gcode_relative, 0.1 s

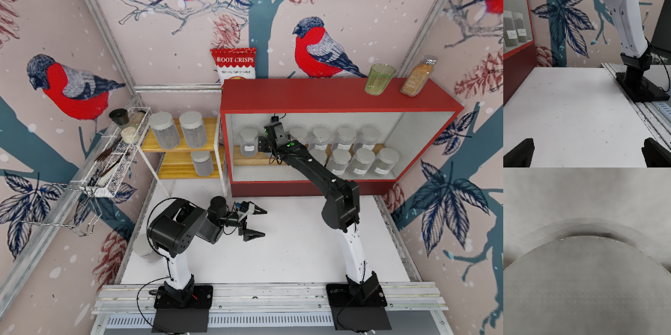R 574 -34 246, 85 3 -52, 5 -100 2, 91. L 225 20 141, -13 -99 -3, -99 12 6, 91. Camera -123 66 883, 65 0 -76, -1 -100 0

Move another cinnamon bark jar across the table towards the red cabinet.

T1 G91 G1 X-13.1 Y-1.6 Z6.6 A-0.2 B0.3 C0.2 S91.8
T2 G91 G1 X0.2 Y12.8 Z-0.9 A1.9 B0.4 C3.5 S91.8
